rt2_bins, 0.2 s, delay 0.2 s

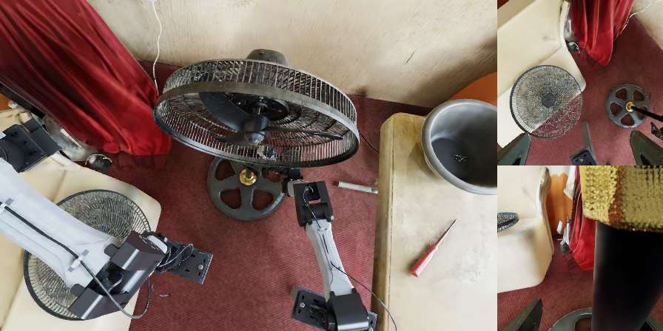R 432 147 -218, 3 100 -7, 100 -3 -4, 79. L 98 490 311, 24 44 -87, 87 -49 0, 92. Camera 52 23 799, 32 11 -94, 32 -95 0

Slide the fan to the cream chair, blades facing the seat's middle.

0 125 120 123 130 127 129 35 128 128 128 128 128 128 0
